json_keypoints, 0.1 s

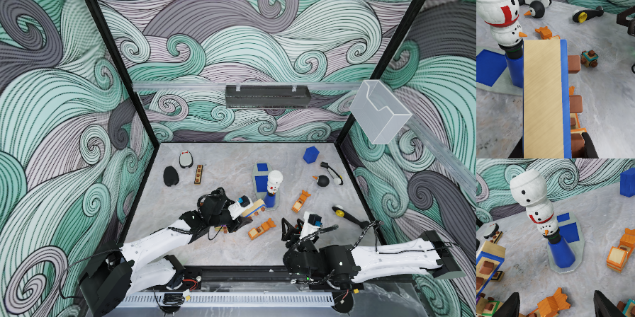R 157 -137 170, 94 20 -27, 9 -93 -36, 62. L 193 30 138, 31 -79 -53, -92 -39 4, 43. Camera -138 68 869, 66 -1 -75, 0 -100 0
{"right": {"points": [44.1, -160.5, 202.3, 153.4, -98.7, 184.9, 161.1, -174.8, 155.5]}, "left": {"points": [156.3, 124.3, 201.8, 164.6, 17.4, 139.5, 222.4, 41.8, 136.9]}}

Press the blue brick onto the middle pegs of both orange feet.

{"right": {"points": [42.1, -136.1, 200.0, 150.2, -71.6, 208.5, 163.0, -134.4, 164.1]}, "left": {"points": [164.5, 116.7, 217.7, 201.3, 13.9, 166.9, 219.5, 22.3, 166.9]}}
